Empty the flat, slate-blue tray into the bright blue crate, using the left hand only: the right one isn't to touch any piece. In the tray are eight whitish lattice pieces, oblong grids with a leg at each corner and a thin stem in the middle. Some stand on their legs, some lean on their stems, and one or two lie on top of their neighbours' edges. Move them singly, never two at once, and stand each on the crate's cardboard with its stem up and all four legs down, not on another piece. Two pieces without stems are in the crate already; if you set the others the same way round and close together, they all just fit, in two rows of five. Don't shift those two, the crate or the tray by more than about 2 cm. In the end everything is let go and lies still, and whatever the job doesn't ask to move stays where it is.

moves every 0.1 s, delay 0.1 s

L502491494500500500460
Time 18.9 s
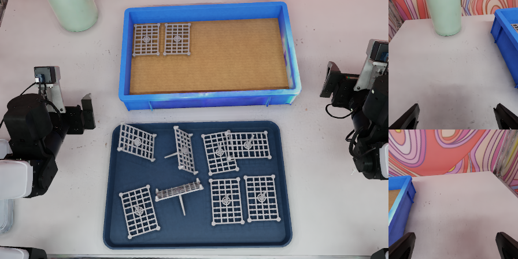C565 R579656357512530595599503486097 L424666348496548588600508500096

L504482488500500500460
L514468478496499499461
L522460470492498498481
L528470468487496496490
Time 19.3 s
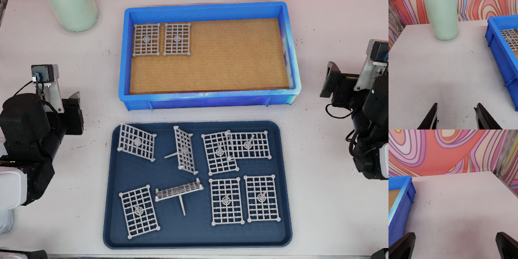C565 R579656357512530595599503486097 L427658344498547589600508498044

L527483470483494496500
L525498469479492497500
L512508474482491499500
L512503477485491499500
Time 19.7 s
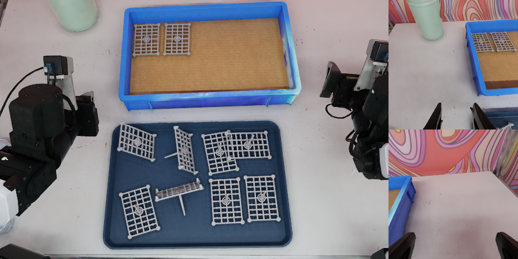C565 R579656357512530595599503486097 L440649337502555583600503495039

L517497479486490498500
L528490480487491497500
L519491486491492498500
L516498485489490499500
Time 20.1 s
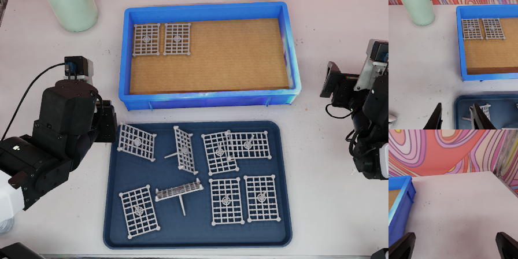C565 R579656357512530595599503486097 L450648331502566575600500497039

L518501483488490499500
L530497483487491498500
L520495487491492498500
L517497487491491498500
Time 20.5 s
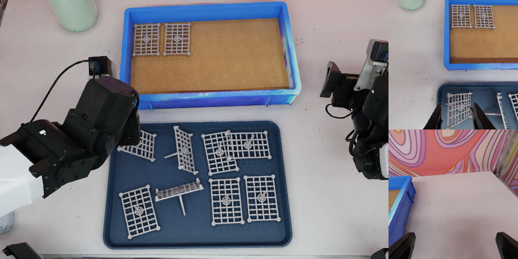C565 R579656357512530595599503486097 L461648327502574567600498500039

L520499486490491499500
L530499485489492498500
L522498489492493499500
L519501488492492499500
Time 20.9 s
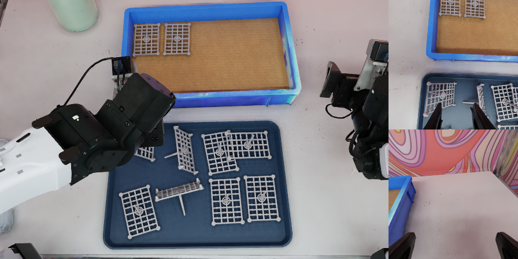C565 R579656357512530595599503486097 L471648323502580559600495504039

L520503488492493499500
L525503488492494499500
L518502490494496499500
L512504492495496499500
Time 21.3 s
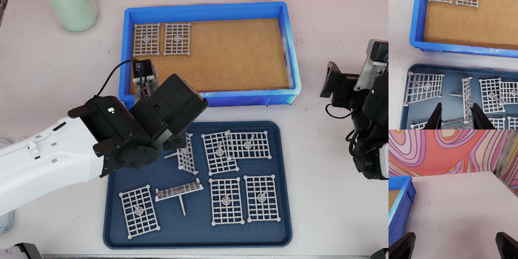C565 R579656357512530595599503486097 L480649321501584554599493508039

L509506494496496500500
L511507495496497500500
L511506495497497500500
L508503496498498500500
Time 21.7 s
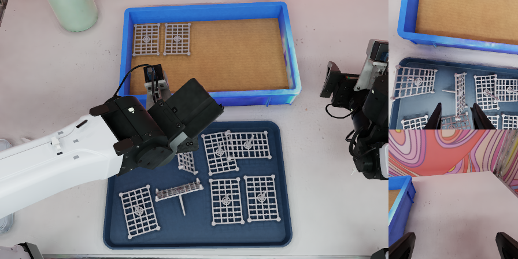C565 R579656357512530595599503486097 L484652319501586551599493510039

L506503498
L504504500
L503505501
L504506501
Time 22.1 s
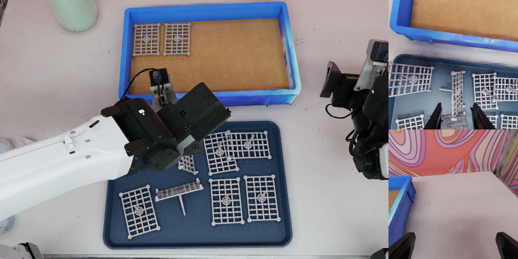C565 R579656357512530595599503486097 L485654319501587550599493511039

L502505500
L501504499
L499503498
L498503498
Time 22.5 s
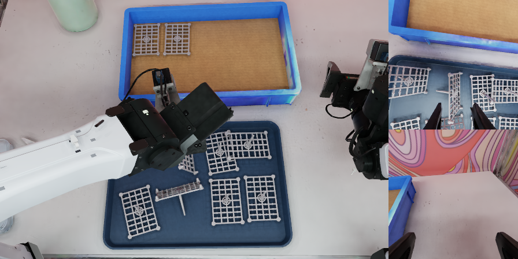C565 R579656357512530595599503486097 L487654319502586550599491511039

L498503497
L497503497
L497503497
L497502498
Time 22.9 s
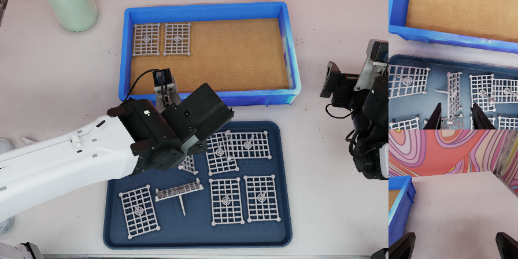C565 R579656357512530595599503486097 L487655319502586550599491512039

L497501498
L498501499
hold
hold
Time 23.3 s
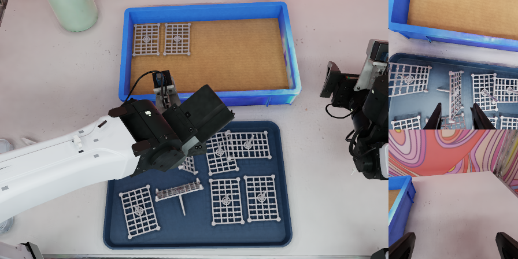C565 R579656357512530595599503486097 L486655319500587549599493512039

hold
L500498501
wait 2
L500498501
L500498501
L500498501
L498510503
L497522505502499499500
L496532507
L496538508
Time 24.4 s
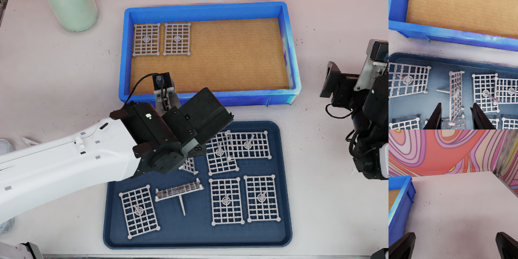C565 R579656357512530595599503486097 L486658318500587549599493512039

L499532511503500499500
L501525513503500498500
L502518511503501498500
L502513510503501498500
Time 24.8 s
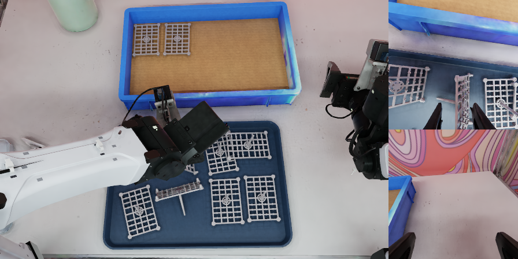C565 R579656357512530595599503486097 L485668320499587550599493513039

L500509507502501499482
L499506505501501500481
L497505504501501500490
L496504503
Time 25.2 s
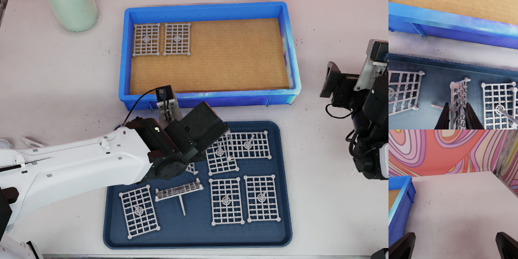C565 R579656357512530595599503486097 L486670321501586551599491513021

L496504502
L496504501
L499502501500501501492
L502499501500501501492
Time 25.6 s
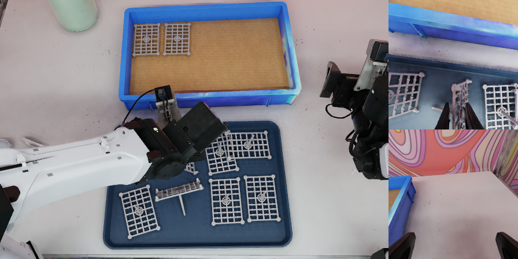C565 R579656357512530595599503486097 L486671322501586551599491513019

L505495501500500500491
L508493501500500500495
L509491502500500500489
L505495500499500501492
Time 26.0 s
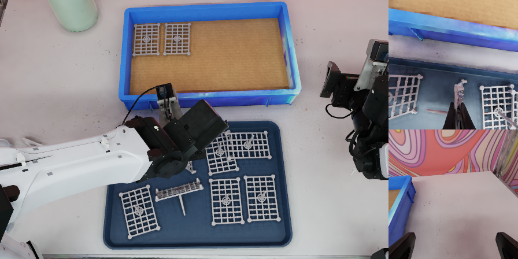C565 R579656357512530595599503486097 L487670323502585552599490512006

L503498498
L503498498
L503487498
L502476499
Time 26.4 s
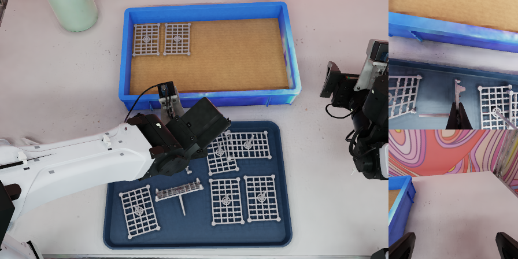C565 R579656357512530594599503486097 L487669323501586552599491512003

L500456503499500506497
L498439507499501511497
L488433519499502518497
L475441526497503525497
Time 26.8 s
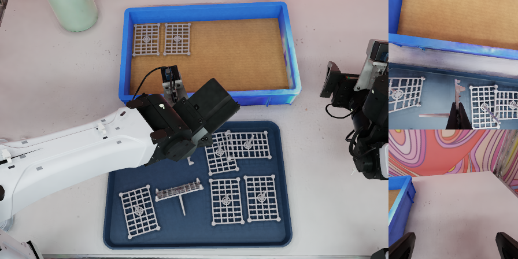C565 R579656357512530594599503486097 L489656326499585552599494512003

L463469528493504529497
L458489529492504530497
L462498524492504528497
L468501526494505525497
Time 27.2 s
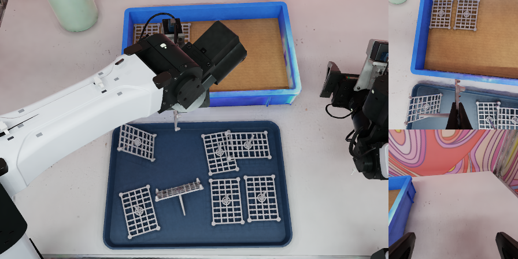C565 R579656357512530594599503486097 L483645338481584551598515511003

L473501531496505522497
L473501534497505521497
L474502537498504520497
L476502535498504518497
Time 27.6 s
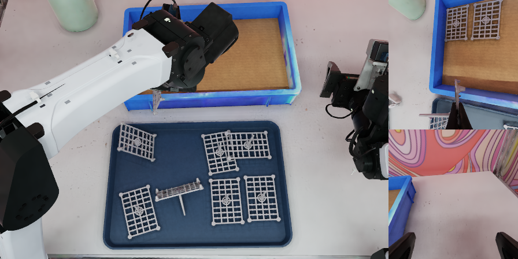C565 R579656357512530594599503486097 L475648349466580549593536507003

L479501532499504516497
L485499521499503512497
L489497518500503509497
L492497517501502507497
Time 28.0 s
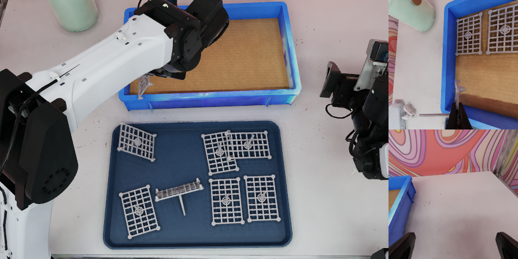C565 R579656357512530594599503486097 L469650358457576549588548504003

L492498517501502505497
L491499516501501505497
L493499514501501504497
L496498513
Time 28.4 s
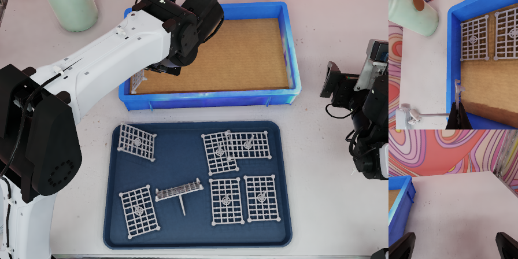C565 R579656357512530594599503486097 L466651362453574549585553502003

L498498512
L497498512
L497498512
L498498511
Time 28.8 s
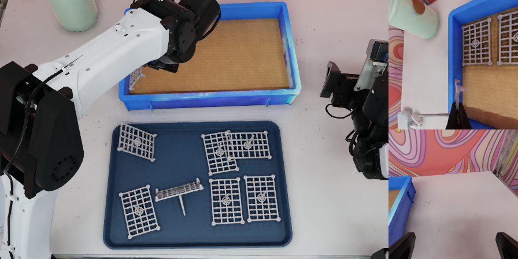C565 R579656357512530594599503486097 L465652365452573549584554501003

L500497508
L501496506
L501496504
L501496504
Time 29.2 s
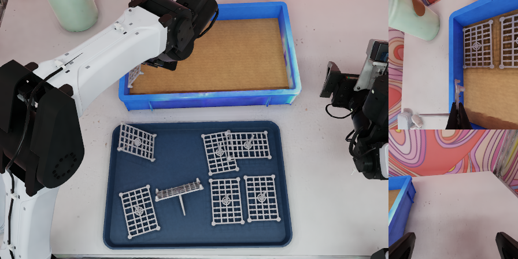C565 R579656357512530594599503486097 L464652366452573549584555501003

L501496504
L501497503
L500498502
hold
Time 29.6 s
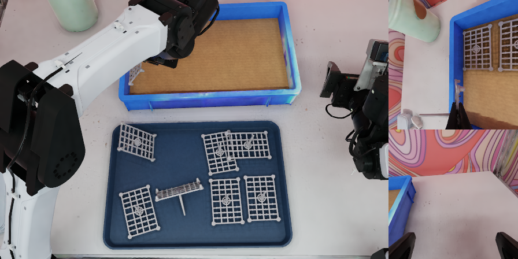C565 R579656357512530594599503486097 L465651367452572550584554501003

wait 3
L500508499
L500517500
L500517499
L499522498
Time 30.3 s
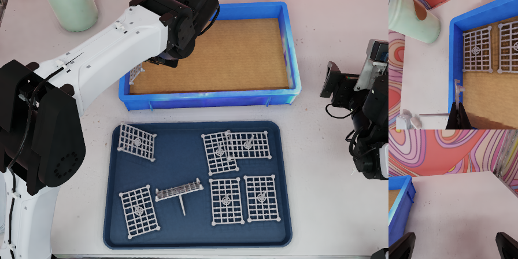C565 R579656357512530594599503486097 L465652368452572551584554502003

L499521499
L499521499
L499516499
L499515499
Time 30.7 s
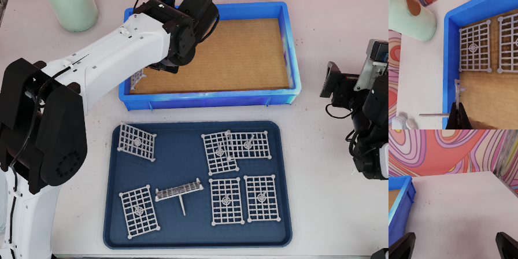C565 R579656357512530594599503486097 L465657368452572550584555502003

L499514499
L499515498
L499515498
L499515498
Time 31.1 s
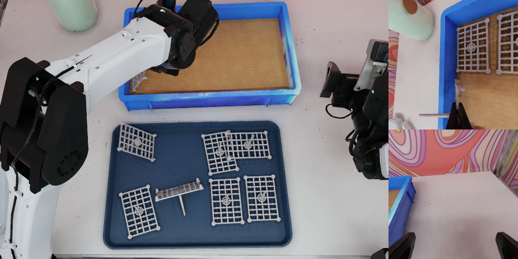C565 R579656357512530594599503486097 L465659368452572551584554502003

L499515498
L498512497
L498510497
L498508497
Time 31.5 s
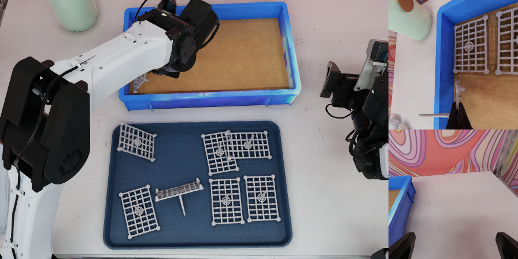C565 R579656357512530594599503486097 L465662368452572551584554502003

L498507497
L498507496
L498507496
L498506496
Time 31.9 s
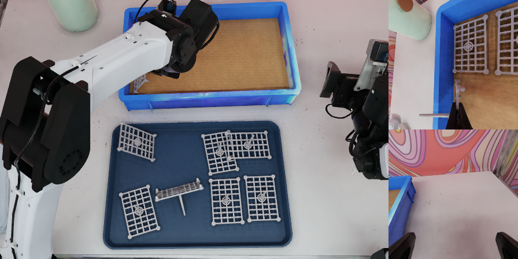C565 R579656357512530594599503486097 L465662368452572551584554502003

L499503498
hold
hold
hold
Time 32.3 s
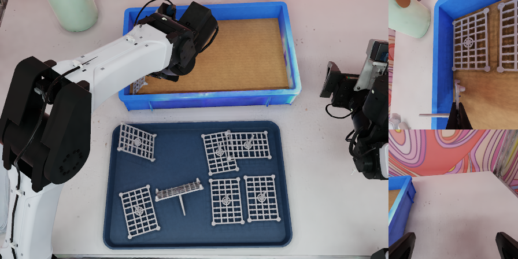C565 R579656357512530594599503486097 L464664367452572550584555502003

L500499500500500499514
L500499500500500499509
L500499500500500499506
hold
hold
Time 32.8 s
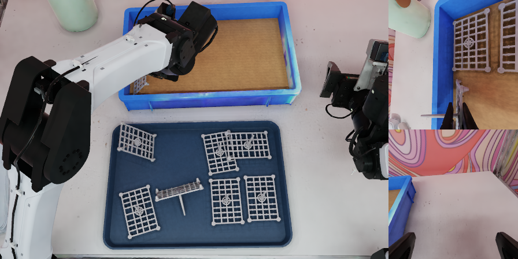C565 R579656357512530594599503486097 L464664367452572550584555502012

hold
hold
L504501499500500499511
L506503499500500499511
L511505499500500499512
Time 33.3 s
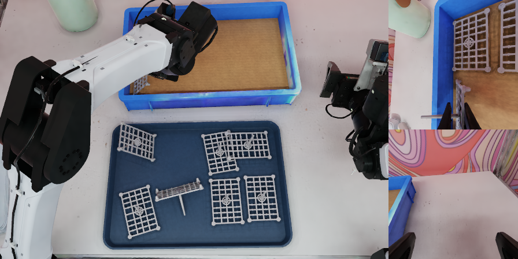C565 R579656357512530594599503486097 L464664367452572550584555502019

L514507500500500499506
L518509501
L522510501
L523508500
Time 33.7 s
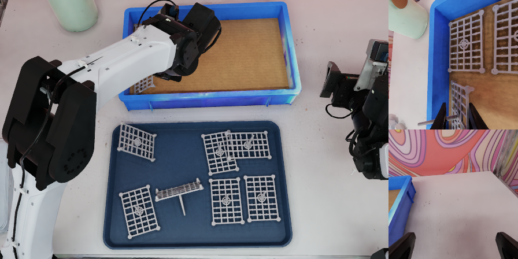C565 R579656357512530594599503486097 L466665368452572550584554502028

L522506499
L517494494
L512483489
L505472475503500493500
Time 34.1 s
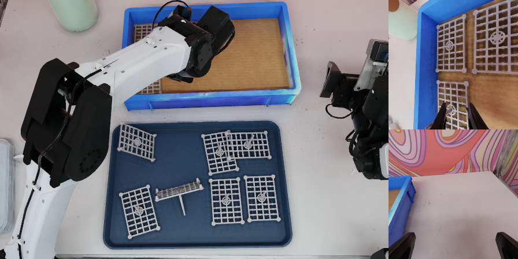C565 R579656357512530594599503486097 L472666368453572551584554501028

L501463464507501487500
L496461456510501480510
L499459462514501474510
L505471478514501476506
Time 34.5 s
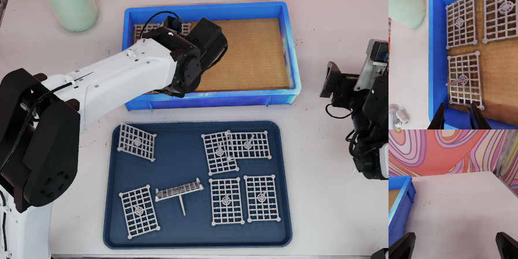C565 R579656357512530594599503486097 L468659354458575551587549500035

L504485479512502476500
L503492476512503475500
L503494479509502479500
L503487480511502477500
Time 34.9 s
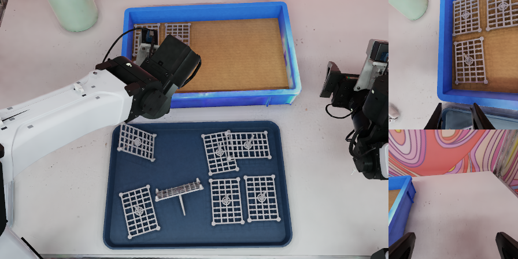C565 R579656357512530594599503486097 L464657343473577558595532501038

L504485482513502474500
L501492481510502478500
L500491480510502478500
L502489484510502479500
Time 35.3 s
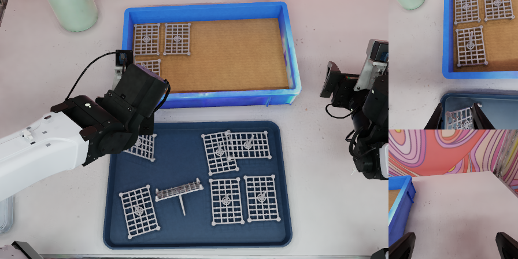C565 R579656357512530594599503486097 L461655334488576564599514501038

L499493481508502480500
L500492484507502483500
L502493489506501486500
L503495491505501489500
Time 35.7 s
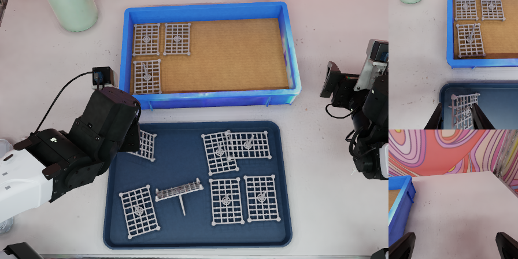C565 R579656357512530594599503486097 L457655327500573568600500500038

L503496493504501490500
L503495495504501491500
L505494498504500492500
L505496500503500493500
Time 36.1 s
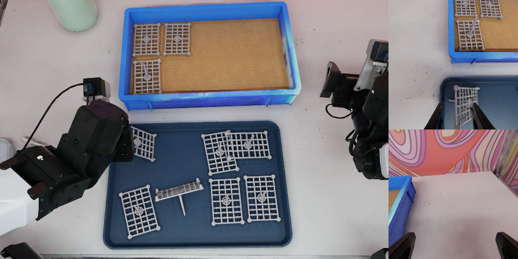C565 R579656357512530594599503486097 L456656323504572569600496499038

L505498500503500494500
L504501499502500495500
L504500500503500495500
L505497502503500495500
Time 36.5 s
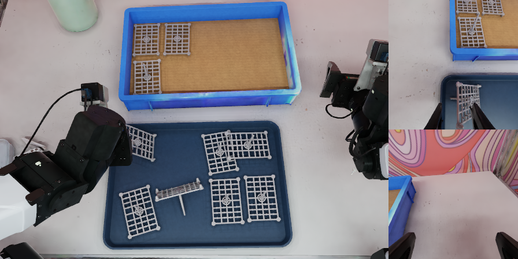C565 R579656357512530594599503486097 L455658322504572569600495499038

L506494503503500494500
L507492504503500494500
L506492504503500495500
L506492503503500495500
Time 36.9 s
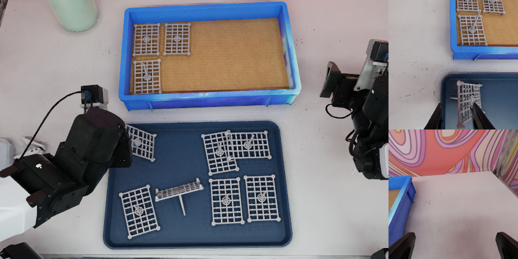C565 R579656357512530594599503486097 L455659322505572569600494499038

L506492503503500495500
L505493503503500496500
L504496502502500497500
L503499501
